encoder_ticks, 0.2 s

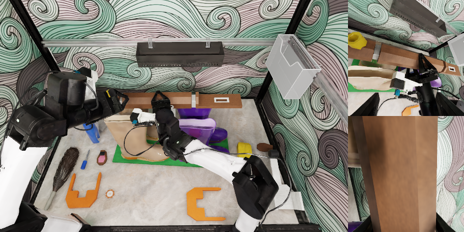R joints 47 99 74 24 36 -90, 421 10 334, 98 19 0, 0 0 100, 64. L joints -33 81 118 -69 -4 -41, 298 130 445, 75 -39 -53, -6 -85 53, 78. Camera -127 -56 888, 64 1 -77, 0 -100 -1
2585,3174,2895,2318,2462,1025,64,1670,2971,3389,1261,2001,1579,78

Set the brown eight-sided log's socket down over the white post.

2585,3174,2895,2318,2462,1025,54,1670,2971,3389,1261,2001,1579,78
